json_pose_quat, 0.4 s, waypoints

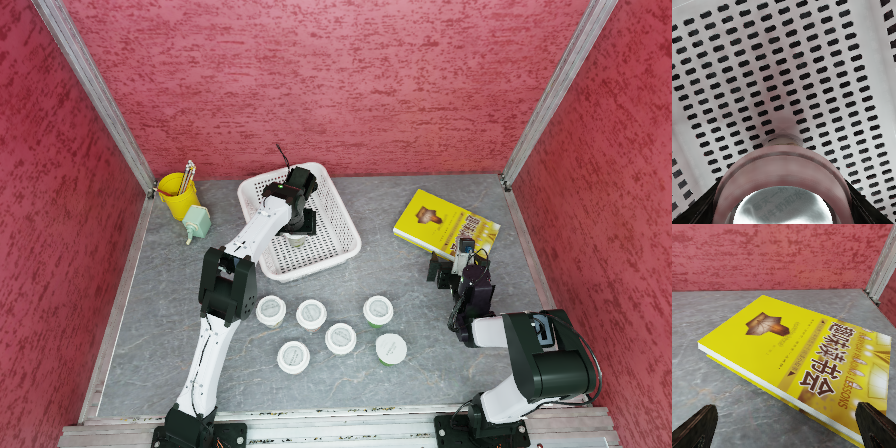R 395 -302 103, 95 -7 -32, -6 -100 3, 93. L 515 106 61, 30 1 -95, -1 -100 -1, 70. Camera -120 31 1001, 57 -3 -82, -4 -100 1
{"right": {"position": [0.395, -0.302, 0.103], "rotation": [0.031, 0.811, -0.014, 0.583], "gripper": 0.093}, "left": {"position": [0.515, 0.106, 0.061], "rotation": [0.005, -0.988, 0.005, -0.152], "gripper": 0.070}}

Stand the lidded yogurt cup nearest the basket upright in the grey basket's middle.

{"left": {"position": [0.521, 0.103, 0.058], "rotation": [0.001, -0.986, 0.004, -0.165], "gripper": 0.065}}
